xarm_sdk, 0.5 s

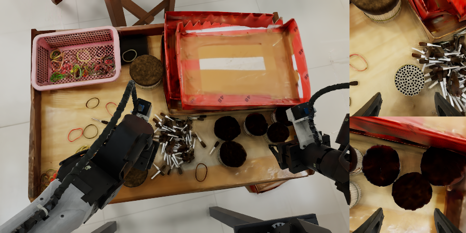R 220 -320 60, 46 11 -88, 18 -98 -3, 71. L 279 42 54, 47 -25 -85, -47 -88 -1, 74. Camera 151 4 655, 27 -9 -96, -13 -99 6
right.set_servo_cartesian([220.4, -319.9, 60.2, -178.1, -27.9, 9.2])
right.set_gripper_position(646)
left.set_servo_cartesian([278.5, 42.4, 54.2, -179.5, -32.2, -28.5])
left.set_gripper_position(676)

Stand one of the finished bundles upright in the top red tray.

right.set_servo_cartesian([238.4, -323.0, 40.6, -179.7, -29.3, 9.5])
right.set_gripper_position(643)
left.set_servo_cartesian([294.5, 29.7, 38.2, -180.1, -34.0, -28.1])
left.set_gripper_position(674)
